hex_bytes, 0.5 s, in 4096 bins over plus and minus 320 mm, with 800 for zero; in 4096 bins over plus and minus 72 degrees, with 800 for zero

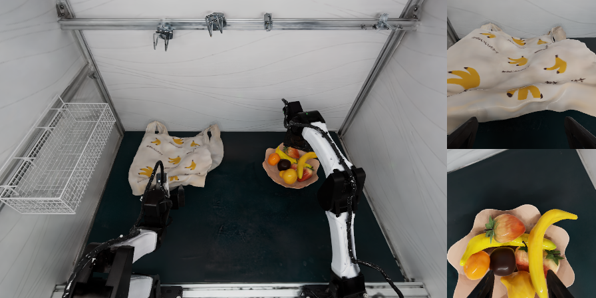R 316 736 650, 28 89 36, 89 -10 -45, 55. L -207 791 481, 0 37 93, 100 1 -1, 93. Camera 902, 0 76 65, 100 -1 0

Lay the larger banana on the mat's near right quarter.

7E68128077FA7FB7FE6BF800800800800800800000
